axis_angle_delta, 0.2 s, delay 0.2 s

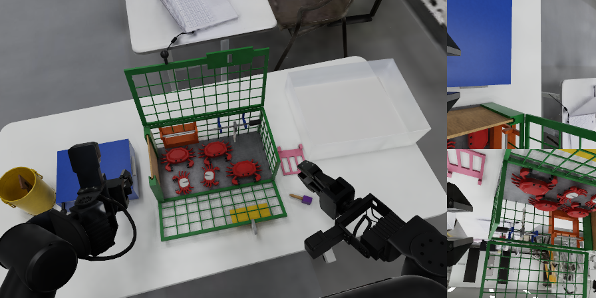R 417 -202 149, 90 33 -29, 25 15 96, 29. L 505 232 155, 72 -4 -69, -4 -100 1, 41. Camera 153 62 863, 46 -11 -88, -24 -97 0

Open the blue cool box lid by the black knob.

right position: 0.0 0.0 0.0; gripper: 2.9
left position: -3.8 10.3 -3.0; rotation: 0.01 -1.00 0.03 8.3; gripper: 4.2
